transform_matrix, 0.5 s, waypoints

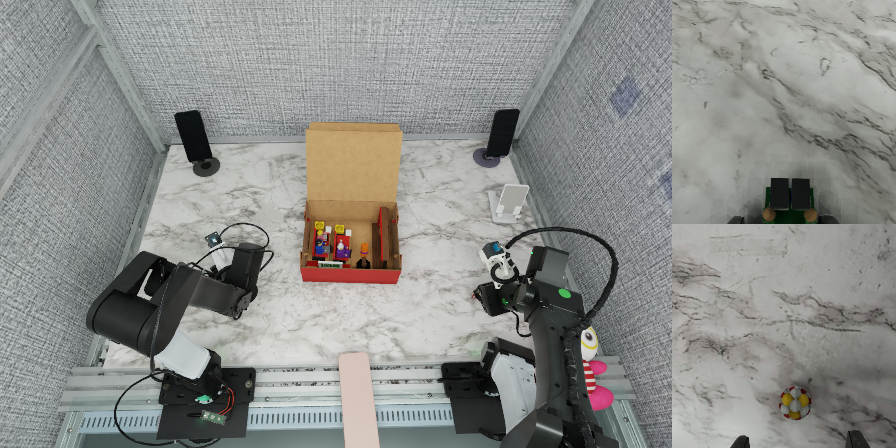R 178 -323 70, 49 12 -86, 25 -97 0, 41. L 299 310 13, 69 47 -55, 55 -83 -1, 33. Camera -144 30 856, 55 -1 -84, -2 -100 0
right matrix: 0.836 0.255 0.486 0.178 0.223 -0.967 0.124 -0.323 0.502 0.005 -0.865 0.070; gripper: 0.041
left matrix: 0.462 0.555 0.692 0.299 0.302 -0.832 0.466 0.310 0.834 -0.007 -0.552 0.013; gripper: 0.033

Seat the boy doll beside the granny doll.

right matrix: 0.838 0.254 0.483 0.178 0.222 -0.967 0.123 -0.323 0.498 0.004 -0.867 0.070
left matrix: 0.464 0.545 0.698 0.300 0.301 -0.839 0.454 0.309 0.833 -0.001 -0.553 0.013; gripper: 0.025
